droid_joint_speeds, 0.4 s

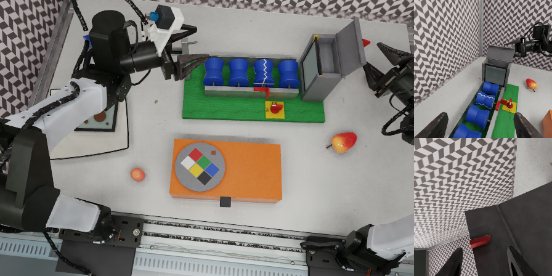R joints -19 102 47 43 -54 102, 458 -316 189, 81 58 -10, -30 25 -92, 50. L joints -9 90 51 26 54 10, 392 104 260, 44 -89 -11, -90 -44 0, 70. Camera -11 50 799, 33 2 -94, 10 -99 1

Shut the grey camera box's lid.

[0.00, 0.00, 0.01, 0.00, 0.00, 0.00, 0.46, 0.00, 0.00, 0.00, 0.00, 0.00, 0.00, 0.24]
